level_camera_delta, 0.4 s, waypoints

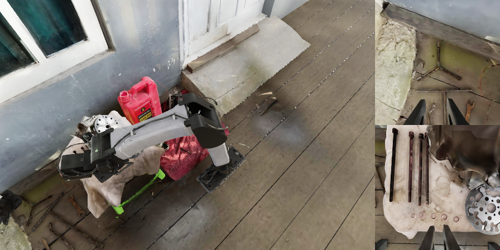R -266 655 249, -31 88 36, 72 -3 70, 13. L -695 833 144, -43 88 22, 47 1 88, 29. Camera 1014, -1 85 52, 100 1 0

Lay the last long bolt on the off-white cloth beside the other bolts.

R614491605498494504499 L500500500500500500501
